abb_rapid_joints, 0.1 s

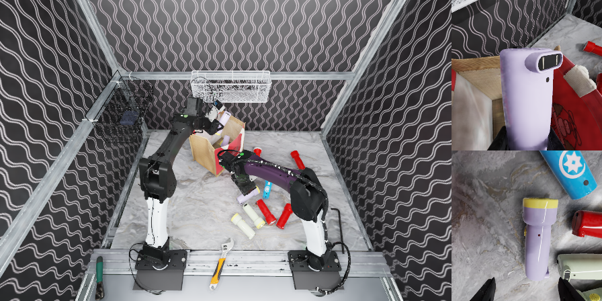R joints 48 119 99 -72 12 106, 289 -38 96, 12 -15 -98, -84 -54 -2, 59. L joints -14 123 122 -40 29 21, 538 82 259, 51 -63 -59, -76 -65 3, 34. Camera -130 48 891, 63 0 -78, 1 -100 0
T_ROB_R: MoveAbsJ [47.9,119.1,99.2,-71.6,11.6,105.7], vmax, fine, tool0;
T_ROB_R: g_MoveTo 59.5;
T_ROB_L: MoveAbsJ [-14.4,123.3,122.1,-40.5,29.1,21.2], vmax, fine, tool0;
T_ROB_L: g_MoveTo 34.5;

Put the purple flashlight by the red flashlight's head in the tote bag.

T_ROB_R: MoveAbsJ [47.8,119.0,99.0,-74.1,11.8,106.1], vmax, fine, tool0;
T_ROB_L: MoveAbsJ [-14.4,124.2,121.3,-37.9,29.0,21.3], vmax, fine, tool0;
T_ROB_L: g_MoveTo 0.0;
